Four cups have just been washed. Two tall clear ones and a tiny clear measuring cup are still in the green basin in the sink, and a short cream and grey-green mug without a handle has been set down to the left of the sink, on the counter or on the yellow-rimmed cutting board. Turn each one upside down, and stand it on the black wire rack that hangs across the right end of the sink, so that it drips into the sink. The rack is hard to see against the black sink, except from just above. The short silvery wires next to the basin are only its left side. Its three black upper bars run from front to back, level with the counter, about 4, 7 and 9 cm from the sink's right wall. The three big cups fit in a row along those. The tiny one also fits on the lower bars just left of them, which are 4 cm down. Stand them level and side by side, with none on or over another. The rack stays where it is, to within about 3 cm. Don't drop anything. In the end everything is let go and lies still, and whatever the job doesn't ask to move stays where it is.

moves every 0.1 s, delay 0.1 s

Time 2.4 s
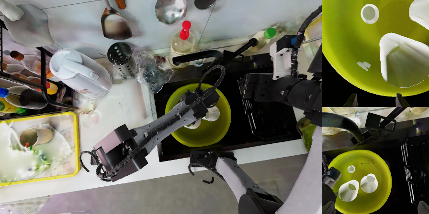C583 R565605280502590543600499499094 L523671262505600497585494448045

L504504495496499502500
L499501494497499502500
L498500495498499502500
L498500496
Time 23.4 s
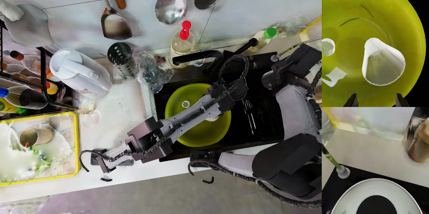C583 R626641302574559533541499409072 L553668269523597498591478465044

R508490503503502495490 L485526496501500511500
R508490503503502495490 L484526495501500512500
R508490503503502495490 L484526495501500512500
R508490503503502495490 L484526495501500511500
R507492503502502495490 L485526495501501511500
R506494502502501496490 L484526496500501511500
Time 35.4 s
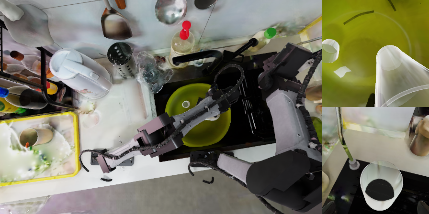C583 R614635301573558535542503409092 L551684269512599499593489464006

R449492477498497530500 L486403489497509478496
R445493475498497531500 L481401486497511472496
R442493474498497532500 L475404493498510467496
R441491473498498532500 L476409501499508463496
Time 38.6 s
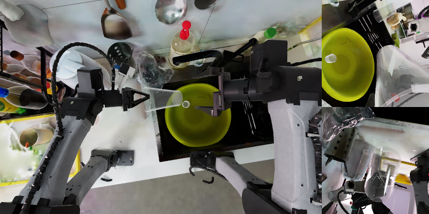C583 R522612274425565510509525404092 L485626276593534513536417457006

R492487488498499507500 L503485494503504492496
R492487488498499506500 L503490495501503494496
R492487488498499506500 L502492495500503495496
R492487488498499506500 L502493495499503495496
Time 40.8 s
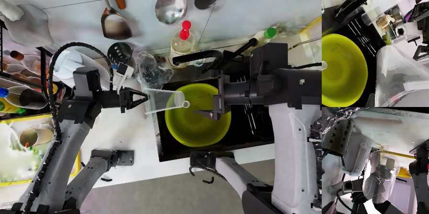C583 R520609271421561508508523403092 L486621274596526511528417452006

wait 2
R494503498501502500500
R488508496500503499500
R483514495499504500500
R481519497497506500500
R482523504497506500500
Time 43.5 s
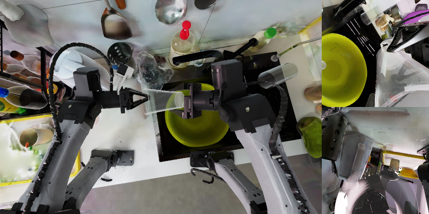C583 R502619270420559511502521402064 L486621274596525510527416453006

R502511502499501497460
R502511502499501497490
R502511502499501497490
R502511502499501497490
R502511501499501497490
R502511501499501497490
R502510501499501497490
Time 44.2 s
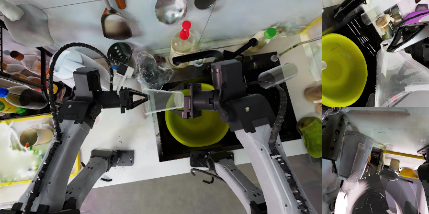C583 R502619270420559511502522402064 L486622274596525511527417452006

R502509500499501497490
R502509500498501497490
R502509500498501497490
R502509500498501497490
R502509500498501497490
R502509500498501497490
R502509500498501497490
R502509500498501497490
R502508500498501497490
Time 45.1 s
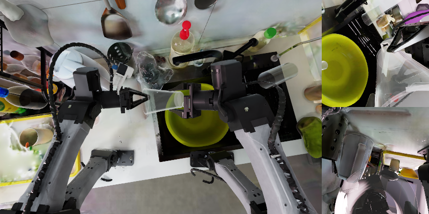C583 R502620270420558511502522403064 L486622274596526511528417452006

R502508500498501497490
R502508499498501497490
R502508499498501497490
R502508499498501497490
R502508499498501497490
R502508499498501497490
R502508499498501497490
R502507499498501497490
R502507499498501497490
R502507499498501497490 L500499500500501500526
R502507499498501497490 L500499500500501500526
R502506500498501498490 L500500500501501500518
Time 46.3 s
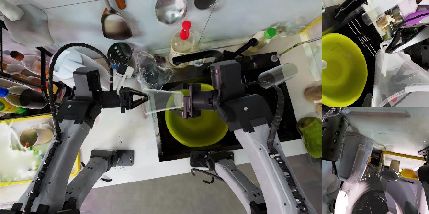C583 R502621270421560511502521402064 L486621274596525511528416454021

L500504500
L500504500503501501500
L500504500503501501500
R511503501 L492501499504501502500
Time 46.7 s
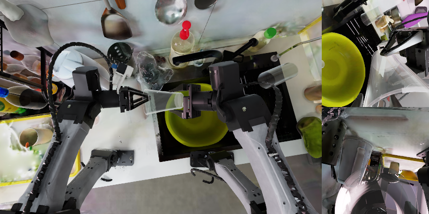C583 R502622270421561511502520402064 L486621274596525511527414456031

R522507502 L484499499505501502500
R539513505503501494490 L477496498505502502500
R552518507506503487490 L475499496503502502500
R556515505509500482490 L483508490500503503500
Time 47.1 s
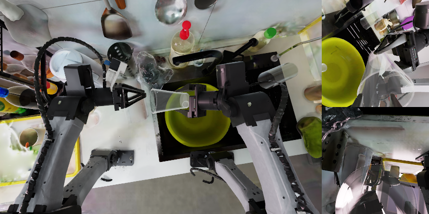C583 R510627271425565512499517401064 L481615276596523513526417451031

R554506502512496481490 L491519486496503504500
R555502500512494479490 L496521486496502505500
R556498500512493478490 L497519490497501505500
R558494499512491477490 L497519493497501505500
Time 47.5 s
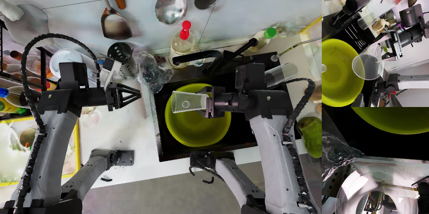C583 R529635271443581516501520402064 L479614275597522512524417450031

R559493498511491476490 L497519493497501505500
R561492497510490476490 L494522490498502509536
R562492497509490475490 L491525488498503514536
R564489500510490474490 L495535486499503521518
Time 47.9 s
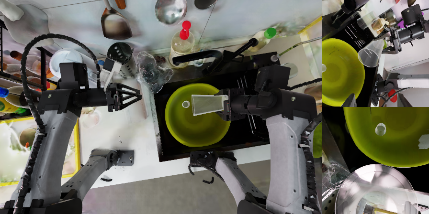C583 R549637269464592518510523403064 L479614274597522511524417449057

R565488502510491474490 L500545485499503528500
R566486505511492473490 L507554485500502533500
R567484508512493472490 L511558487501501536500
R568481511512493471490 L513564493500496537500
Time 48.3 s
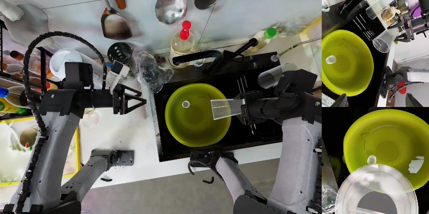C583 R568639266486597518519520404064 L482619272592538508536424446066

R570478515513494470490 L513568501500492538500
R571476516513495468490 L517573502500488538500
R572475517513495467490 L519575503501486538500
R572475517512496466490 L521579502502484538500
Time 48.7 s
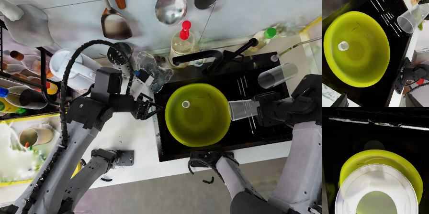C583 R586638266509597522527518405064 L494632268579561506554435446066

R571475516511497466490 L521582504504482538500
R569477516510497466490 L520585507507480538500
R568475517510497465490 L518584510510479538500
R567475519510497464490 L517581515515478535500
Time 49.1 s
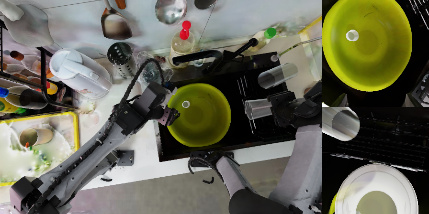C583 R603638267532591525533514407064 L510651264558581509574452452066

R566474521509497462490 L517575520519478533500
R562473522509498461490 L518568527524478528500
R560471523510498460490 L518564531527479525500
R554468522511499462490 L511561531527481522500
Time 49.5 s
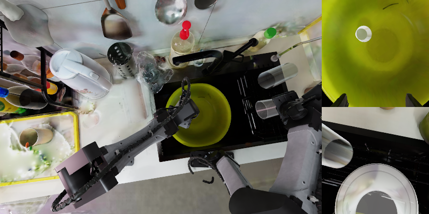C583 R616642268552581526539504408064 L523674263535591521589475463066

R549465521511499464490 L504558529526483521500
R541466520512500469490 L494548526524486519500
R535469518513500473490 L489541524522488518500
R528473516513501478490 L483533521520491517500
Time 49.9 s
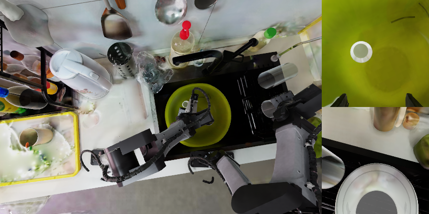C583 R623647270567569527541496409064 L533690268521590539596488475066

R524476515513501482490 L480530518518493517500
R522470515513501484490 L474522515515496517500
R521465515513500485490 L471517512512498517500
R521461515512500486490 L469512511511500517500
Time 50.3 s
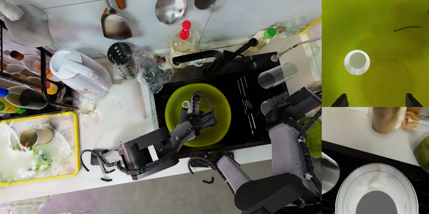C583 R625651270570566527541494409064 L536696271517587547598491481066

R519462514512500487490 L470512509510501518500
R518463513511500487490 L469513509509501518500
R518464513511500488490 L469513508509501518500
R518464513511501488490 L468514507509502519500
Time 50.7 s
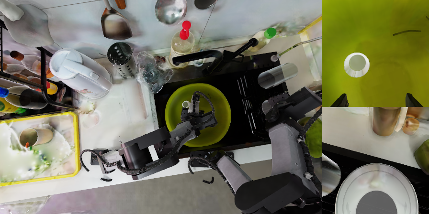C583 R625650271571565528541494409064 L537695271518586548598490482066

R517464513511501488490 L467514507509502519500
R517464513512501488490 L467514507509502519500
R518464513512501488490 L467514507508502519500
R518464512512501488490 L467514507508502519500
R518464513512501488490 L467514507508502519500
R518464513512500488490 L468514507508502519500
R517464513512500488490 L468514507508502519500
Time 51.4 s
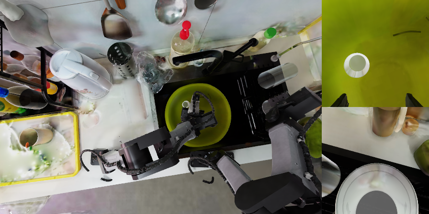C583 R625650271571564528541494409064 L537695271517586549598490483066

R517464513511500488490 L469513506508502518500
R516465513511500488490 L471512506508502517500
R517465513511500488490 L471511506508502517500
R517465512511501489490 L471511505507502517500
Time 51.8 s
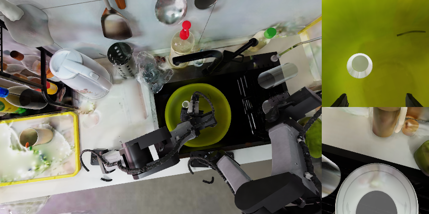C583 R626650271572564528541494409064 L536696272516586549598492483066

R517465512511501489490 L472511505507502516500
R517465513511500489490 L472511505507502516500
R517465512511501488490 L472511505507502516500
R517465513511500488490 L472511505507502516500
R517465513511500489490 L472511505507502516500
R517465512511501489490 L474511505506502515500
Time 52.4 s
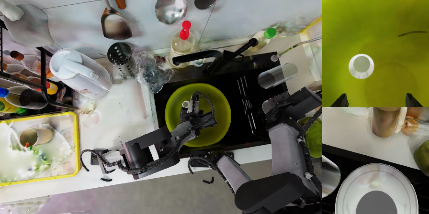C583 R626650271572564528541494409064 L535697272514585550598494482066

R517465513511500489490 L478508504505501512500
R517465513511500489490 L485503503504500508500
R517465513511500489490 L490500504504500505500
R516465513511500489490 L492499504504500504500
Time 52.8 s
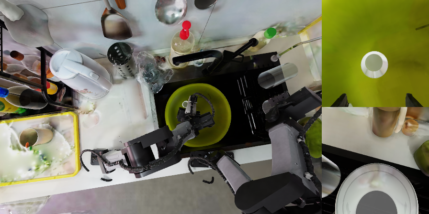C583 R626650271572564528541494409064 L531699272508586551598503481066

R516465513511500489490 L492499504504500504500
R516466513511500489490 L493499503504500503500
R516466513511500489490 L493499503503499503500
R516466513511500489490 L494499503503499503500
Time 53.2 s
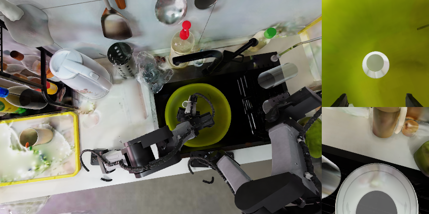C583 R626650271572564528541494409064 L530699272507585552598504480066

R515467512511500489490 L495498504503499503500
R515467512511500490490 L495498504503499502500
R515468512510500490490 L496498504503499502500
R514468511510500490490 L496498504504499502500
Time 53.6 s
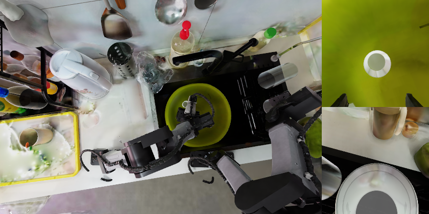C583 R626649271572563529541494409064 L530699272506586551598505480066

R514468511510500490490 L496498504504499502500
R514468511510500490490 L496498504504499502500
R514468511510500490490 L496498504503499502500
R514468511510500490490 L496498504503499502500
R500500500500500500490 L500500500500500500500
R500500500500500500490
hold
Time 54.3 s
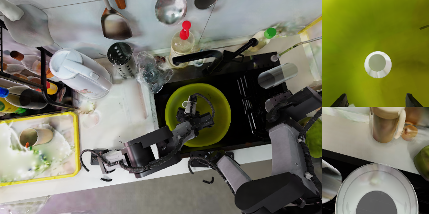C583 R627648272573561529541495409064 L530699272506585552598505480066

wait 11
R500500500
hold
hold
hold
hold
hold
hold
R503500508504501496490 L504511509503500501500
R506501515506501493490 L506519515505500502500
R508502516507501492490 L509522519507499502500
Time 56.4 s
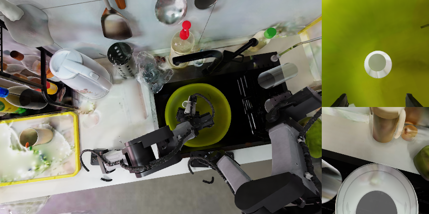C583 R627648272574560530541495409064 L530701272505585552598506480066

R506508516506501494490 L509517520507500500500
R504509512505501496490 L509508522506499498500
R504508510504501497490 L509503523506499497500
R503508508504500498490 L508502523505498497500
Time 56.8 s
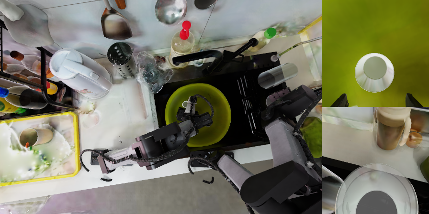C583 R629650276577554532540497409064 L531710274503585553597510478066

R501507507503500498490 L506501519505499498500
R500508505 L504501516504499498500
R499509505 L504501515504499498500
R499510504 L504502516504498498500
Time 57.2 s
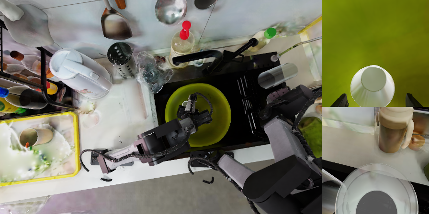C583 R630650278579552534540499408064 L531712277504584554597509479066

R498512504 L504502516504498498500
R498512503 L504502516503498498500
R498511503 L503499514503499498500
R498508502 L504497513503499498500
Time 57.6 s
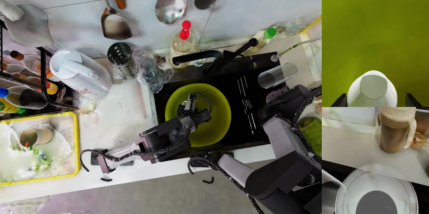C583 R631652279579551534540499409064 L531714279504584554597509479066

R497507502 L504495511503499498500
R497507502 L504496510503499498500
R497507501 L503496509503499498500
R497507501 L503496509503499498500
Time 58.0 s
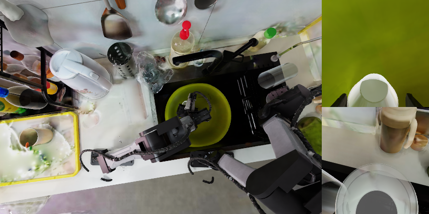C583 R631652279579551534540499409064 L531714279504584554597509479066

R497507501 L503496509503498499500
R497508501 L502496509503498499500
R497507501 L502496509503498499500
R497507501 L501497508502498499500
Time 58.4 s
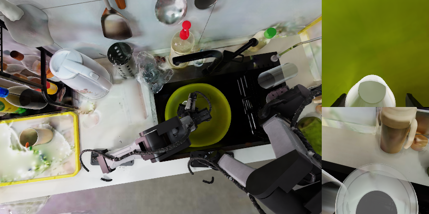C583 R631652279579551534541499409064 L532714279505584555597508479066

R497508501 L501497508502498499500
R497507501 L501497508502498499500
R497507501 L501497508503498499500
R497508501 L501497508503498499500
R497508501 L500497508
R497507501 L500497508
R497507501 L500497508
R497508501 L500497508
R497508501 L500497508
R497507501 L501497507
R497508501 L502498504
R497508501 L502498502
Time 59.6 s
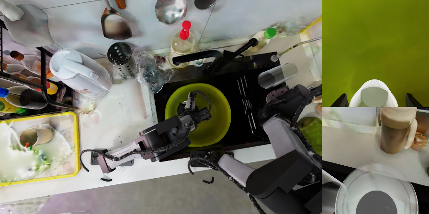C583 R631652279579551534540499409064 L532714281504583556598509480066

R497508501
R497508501
R497508501
R497507500
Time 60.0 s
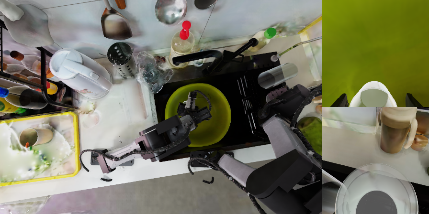C583 R631652279579551534540499409064 L532713282504582557598509480066

R498504500
hold
hold
R498505500499501501490
R496510501499501502490
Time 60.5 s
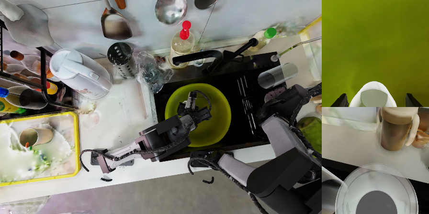C583 R630654279579552534540499408064 L532713282504582557598508480066

R496509500
R497509499499500503490
R499504497498500502490
R501500497498499501490
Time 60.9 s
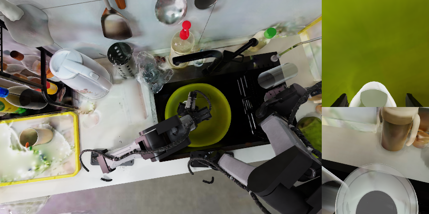C583 R630654280579551534539500408064 L532713282504582557598508480066

R500500497498499501524 L500500500500501500460
R500500497498499501524 L500500500500501500460
R500500497498499501520 L500500500499500500460
R499503496497499502500 L499501499499500501461
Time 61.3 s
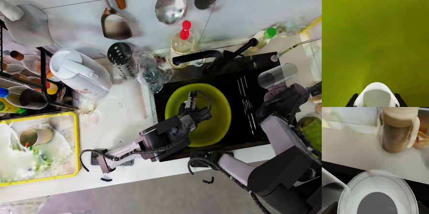C583 R630653280580549535539501408086 L532713282505582557598508480040

R498505495496499503500 L499501499499500501461
R498506495496499503500 L498501499499500501461
R490496492496499503500 L497502498
R482486489496499503500 L497502498
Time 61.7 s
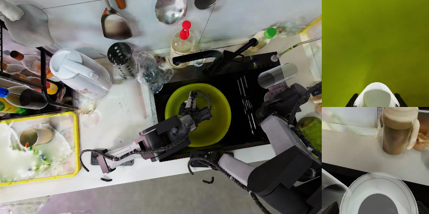C583 R631652281580548535539502408086 L533713282505582557598507480040

R470473484495499504500 L497489498
R459469480494499506500 L497476498
R456485480492499515500 L497454498499500499490
R458500482491499522500 L500432498499500496490
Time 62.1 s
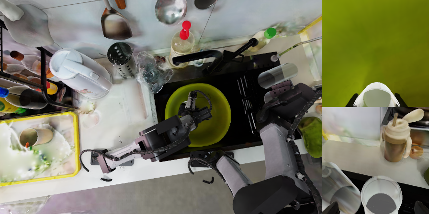C583 R623637279581543539541505409086 L532712282503582557598509480040

R460516483490499529476 L500419496499499487490
R456526482489498534476 L496420493497498480490
R450528482490497537487 L488434488495497477490
R445524483491497538500 L488443487494497474490
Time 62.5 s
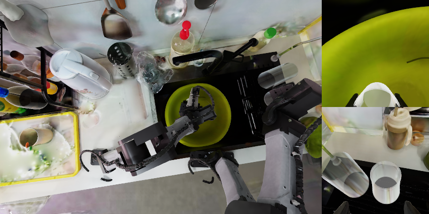C583 R615633277572557538539512409063 L532689281513580558598498481040

R441519483492498538500 L492447487494498472490
R438516482492498538500 L495445487494498469490
R434513480491499538500 L496443488494499468490
R432511479490499538500 L495442489494500467490
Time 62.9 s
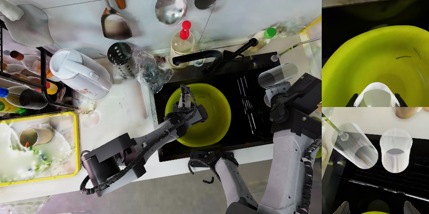C583 R603633277553575539536521409063 L526674278529577557596475486040

R429507478489499538500 L493443489495501467490
R427505478488500538500 L492444488495502467490
R425504478486499539500 L492444489495503467490
R424502477485499539500 L492443490496504467490
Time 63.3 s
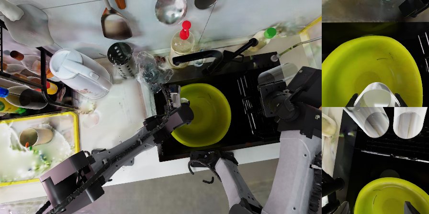C583 R587629277530587539531530410063 L521658276548568556585448489040

R424499477484499538500 L491442493496504467490
R424496476484500538500 L491442493497505467490
R425494477484500538500 L490442495497505467490
R427492477483500538500 L489443495497505468490
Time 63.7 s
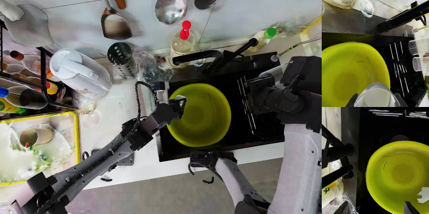C583 R568625278503593536525534409063 L515643276564552556567426492040

R428490478483500537500 L487442496498506468490
R430487479483500537500 L486441496498506468490
R432485479483500537500 L486444494499507469490
R435482480483500536500 L486447493500508471490
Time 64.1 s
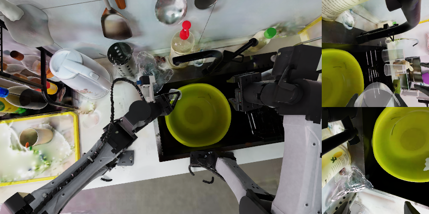C583 R551621279476592530517534408063 L508628279574533558544410495040

R437480480483499536500 L489454491500508475490
R438477481483499536500 L490458490501508479490
R441475481483499536500 L493464488502509482490
R444473482483498536500 L493469487502508485490
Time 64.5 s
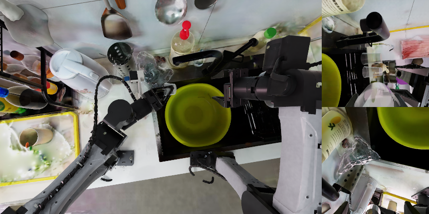C583 R535615280451584524510533406063 L503617281580517558524403496040

R450472482483498534500 L497477487502508489490
R455472482483498532500 L500483486503507492490
R462475482483498528500 L501487487503506494490
R468477482484498525500 L501488488504506495490
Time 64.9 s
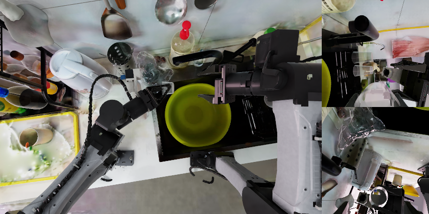C583 R523609280431570518504529404063 L502613281582511556516401496040

R474480483485498521500 L501489489504505495490
R478481483486498519500 L500488489504505496490
R483485484488498515500 L500489490504505496490
R488488484489498512500 L500489490504505496490
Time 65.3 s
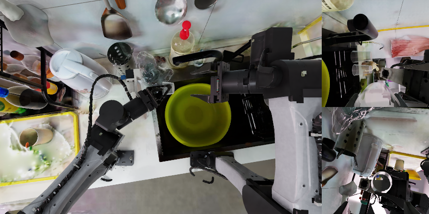C583 R517605279422561514501524403063 L502613281582511556516401496040

R491491485489498509500 L500489490504504496490
R492493485489498508500 L500489490504504496490
R492494484489498508500 L500489490504504496490
R492494483489498508500 L500489490504504496490
